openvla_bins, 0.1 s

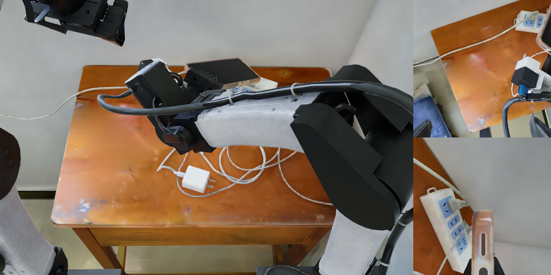R 4 -107 737, 29 -52 80, 38 -71 -60, 14. L -179 -164 597, 10 27 96, 95 25 -17, 92. Camera 699, 3 -54 -84

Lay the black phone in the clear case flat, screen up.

118 132 126 134 126 118 0 137 127 132 126 131 133 255
